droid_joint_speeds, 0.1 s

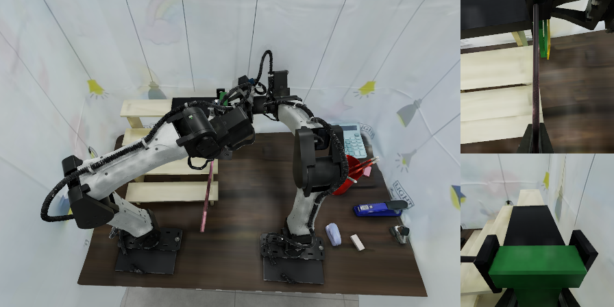R joints 11 105 76 -13 -75 -42, 380 6 234, 1 98 -18, 100 -1 1, 34. L joints -59 82 89 -80 -29 -52, 215 25 260, 54 3 -84, -3 -100 -6, 6. Camera -166 -42 855, 51 3 -86, 6 -100 0

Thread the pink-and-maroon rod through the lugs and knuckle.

[0.00, 0.03, 0.07, -0.16, -0.01, -0.13, 1.00, 0.11, 0.04, 0.05, -0.03, 0.11, 0.14, 1.00]
